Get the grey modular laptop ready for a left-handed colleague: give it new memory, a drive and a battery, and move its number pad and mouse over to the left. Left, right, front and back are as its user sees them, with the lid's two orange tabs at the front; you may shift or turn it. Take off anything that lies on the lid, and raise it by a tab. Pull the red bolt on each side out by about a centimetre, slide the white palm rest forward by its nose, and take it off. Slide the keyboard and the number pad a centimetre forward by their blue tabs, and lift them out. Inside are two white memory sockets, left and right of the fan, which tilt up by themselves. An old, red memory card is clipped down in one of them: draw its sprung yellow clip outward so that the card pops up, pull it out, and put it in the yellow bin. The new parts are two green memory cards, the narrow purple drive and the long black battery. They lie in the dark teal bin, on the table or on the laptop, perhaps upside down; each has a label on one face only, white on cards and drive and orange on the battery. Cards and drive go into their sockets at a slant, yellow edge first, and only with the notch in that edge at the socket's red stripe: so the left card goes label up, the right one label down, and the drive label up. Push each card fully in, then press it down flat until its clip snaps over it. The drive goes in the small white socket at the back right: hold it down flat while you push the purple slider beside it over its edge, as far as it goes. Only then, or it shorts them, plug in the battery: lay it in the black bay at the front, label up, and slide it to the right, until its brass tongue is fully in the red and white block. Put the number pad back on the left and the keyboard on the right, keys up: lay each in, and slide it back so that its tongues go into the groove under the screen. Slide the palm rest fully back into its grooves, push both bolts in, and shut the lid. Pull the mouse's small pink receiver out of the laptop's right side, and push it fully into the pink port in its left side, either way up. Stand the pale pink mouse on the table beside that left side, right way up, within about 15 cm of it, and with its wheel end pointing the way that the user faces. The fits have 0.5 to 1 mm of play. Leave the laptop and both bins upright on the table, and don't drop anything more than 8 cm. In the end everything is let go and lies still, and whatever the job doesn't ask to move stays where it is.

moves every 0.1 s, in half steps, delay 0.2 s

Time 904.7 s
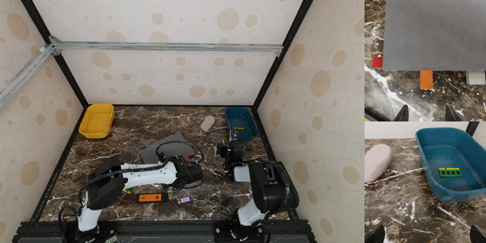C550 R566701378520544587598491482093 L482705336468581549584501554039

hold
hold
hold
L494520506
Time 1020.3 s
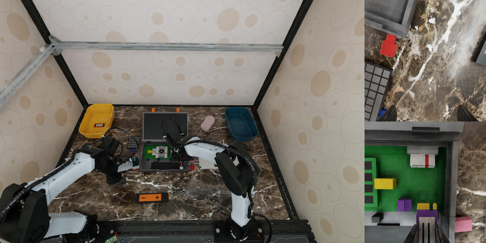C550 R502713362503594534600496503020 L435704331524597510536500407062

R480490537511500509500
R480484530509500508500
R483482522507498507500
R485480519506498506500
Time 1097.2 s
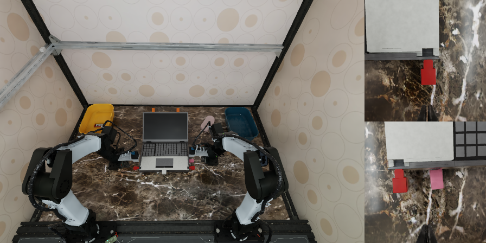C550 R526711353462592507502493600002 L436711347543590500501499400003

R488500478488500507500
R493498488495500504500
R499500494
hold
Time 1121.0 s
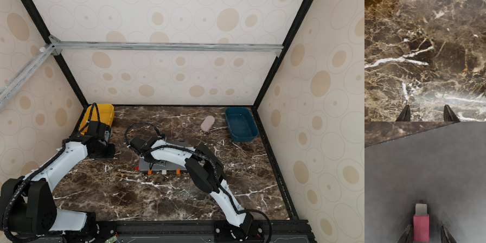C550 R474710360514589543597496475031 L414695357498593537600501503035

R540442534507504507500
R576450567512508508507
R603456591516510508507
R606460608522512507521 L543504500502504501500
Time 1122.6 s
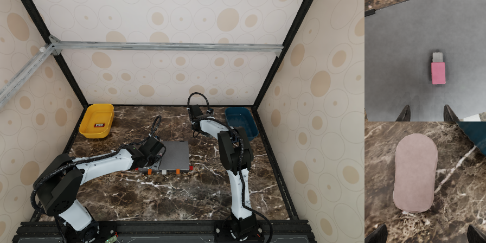C550 R538708407534580550586496448087 L469704354512587547596501473035

R474468528513496502500 L504476519508492498500
R475470527513496502500 L504478519508494498500
R476472525513496502500 L504478519508496498500
R480476520513498502500 L503482517507496500500
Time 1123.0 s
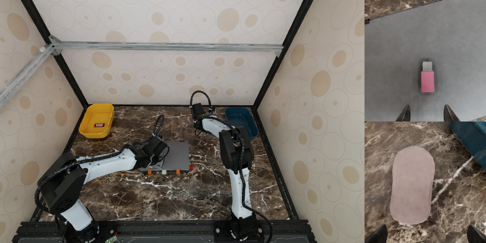C550 R539707409534579552586496450087 L472703356512586550597500476035

R488482514509500501500 L502490508
R497488508 L501494506
R504490505
R504498501
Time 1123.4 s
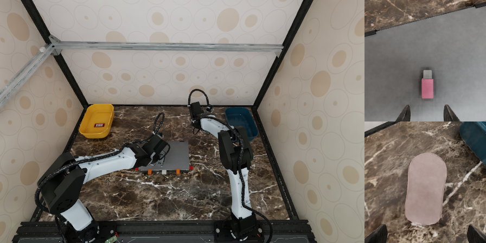C550 R536704412532577556587499451087 L472701358512584553597501477035

R504500498
hold
hold
hold
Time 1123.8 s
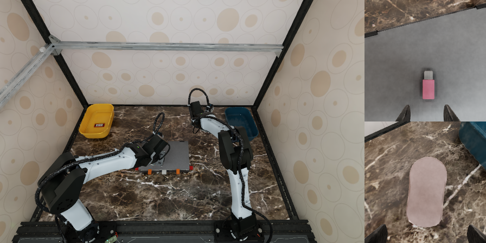C550 R536703412533576556587499451087 L472701358511584553597501478035

L503522507500502500500
L507544514501502498500
L508550517
L507546512
L500536507
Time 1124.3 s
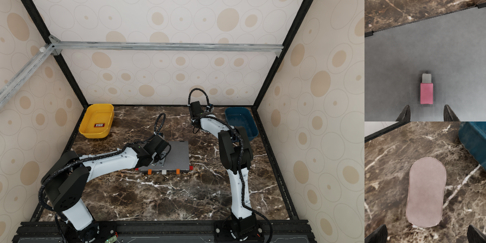C550 R536703412533576556587499451087 L474705360511584553597501478035

L498530503
L496524499
L493520496
L494518494
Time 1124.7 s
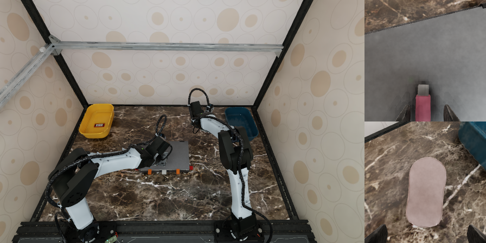C550 R536703412533576556587499450087 L475708362512583554598500478035

L493518493
L491518492
L493516493
L496508495
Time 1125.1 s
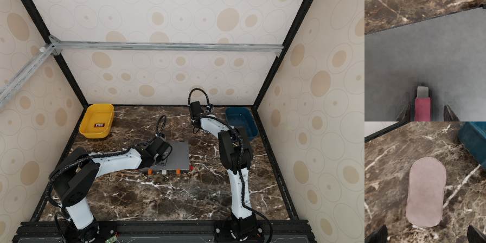C550 R536703412533576556587499450087 L474709362512583555597500478035

L502504497
L502502497
hold
hold
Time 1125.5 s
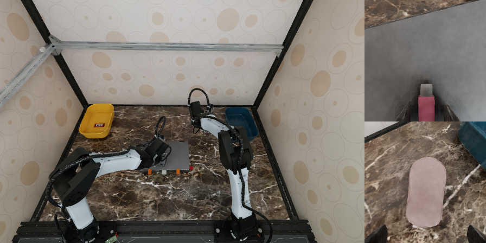C550 R536703412533576556587499450087 L474710361513583554597500477035

hold
hold
L499500497500500500472
L499500497500500500472
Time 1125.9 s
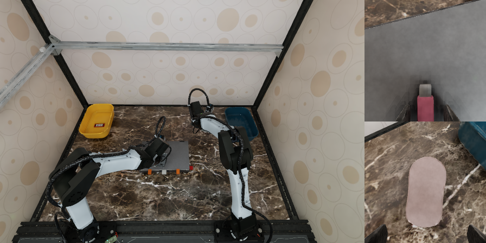C550 R536704412533576556587499450087 L474710361513583554597500476035

L499500497498500499487
L499500497498500499494
L499502497497500501494
L499502497497500501494
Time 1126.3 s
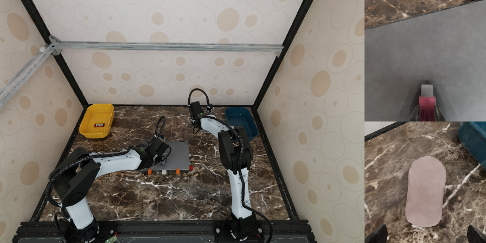C550 R536704412533576556587499450087 L474710361513583554597500477014

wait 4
L497484498
L497468498499502502490
L472458496490520512490
L448450499484540521490
L429448506477568523490
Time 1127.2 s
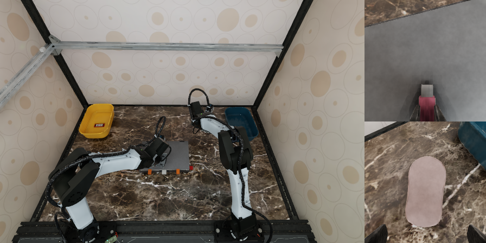C550 R536704412533576556587499450087 L473710360512586550597501474014

L426450504473590523490
L430460497474610514490
L437470487473624504490
L438478481483630486490
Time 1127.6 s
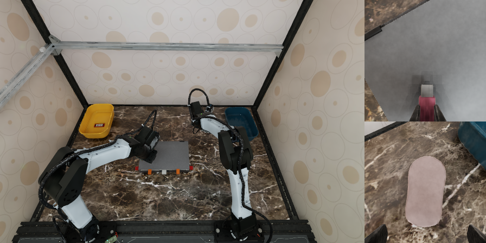C550 R536704412533576556587499450087 L458705362515594531584505446014

L440484482491632470490
L434498480508626455490
L433504482522620441490
L449512486529594445490
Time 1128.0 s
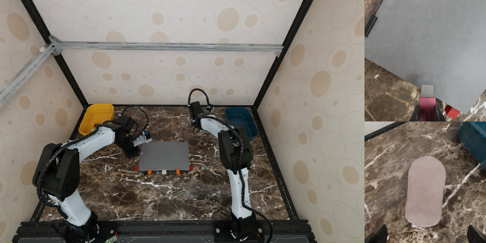C550 R536704412533576556587499450087 L443705360534594508544491411015

L467524485528572454490
L501528484523550469490
L519524489516534479490
L527518496512520486490
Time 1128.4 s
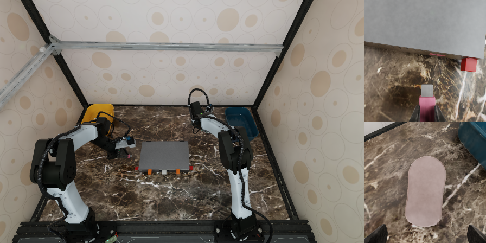C550 R536704412533576556587499450087 L432709359555584501510494401015

L527518503508512491490
L523512501505508492490
L519508500503506492490
L514502500503504492490
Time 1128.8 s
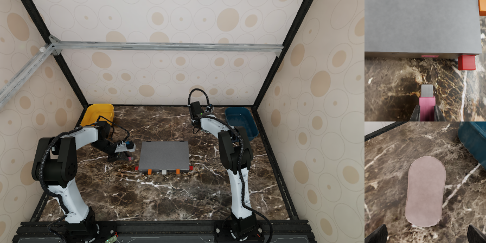C550 R536704412533576556587499450087 L434711359557582500504498400015

L513502499502504494490
L511502498500504493490
L511500498500504493490
L511500498499504494490
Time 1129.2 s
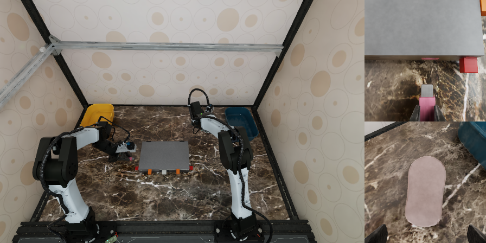C550 R536704412533576556587499450087 L435712359558581501503499400015

L508500498
L506498499
hold
hold
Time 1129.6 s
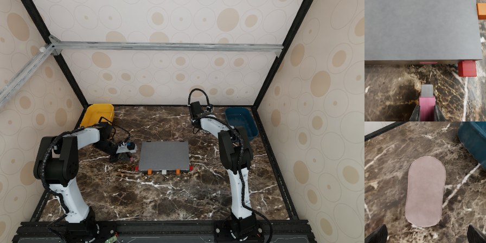C550 R536704412533576556587499450087 L436712358560580499501498400015

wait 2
L504506501502498501490
L508512498503496499490
L513518494
L513518494503494499490
L514512500504494498490
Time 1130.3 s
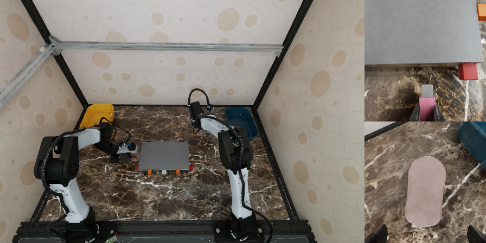C550 R536704412533576556587499450087 L437714358560580500501499400015

L515506503504494498490
L514500507504494498490
L517498507
L511496505
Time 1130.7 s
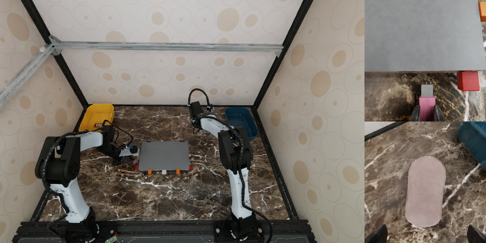C550 R536704412533576556587499450087 L440716357561579500502499400015

L506496502
L501494503
L500496500
L500494500
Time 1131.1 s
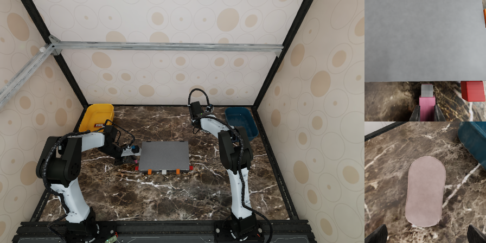C550 R536704412533576556587499450087 L441716357561579501502500400015

L500494500
L500494500
L499492502
L499492502
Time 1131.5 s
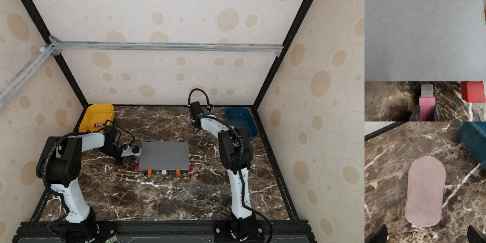C550 R536704412533576556587499450087 L441717357561579501503499400015

L501492503
L499496502
hold
hold
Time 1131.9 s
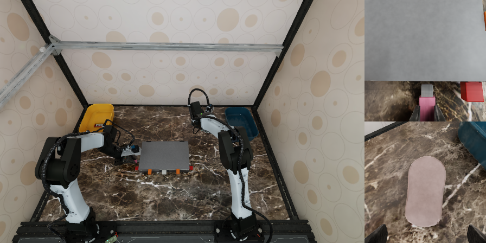C550 R536704412533576556587499450087 L441716357561579502504500400015

hold
L503502499
L506502502
L509502501
L513502502
L511502502
L507504500
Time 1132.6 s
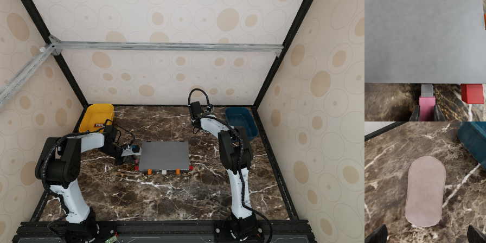C550 R536704412533576556587499450087 L442716357561579502504500400015

L509504501
L509506501
L511506502
L511508502
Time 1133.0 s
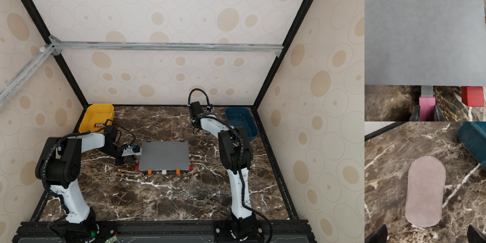C550 R536704412533576556587499450087 L442716357561579503505500400015

L513508502
L513510502
L518508502501504503490
L523504501501504506490
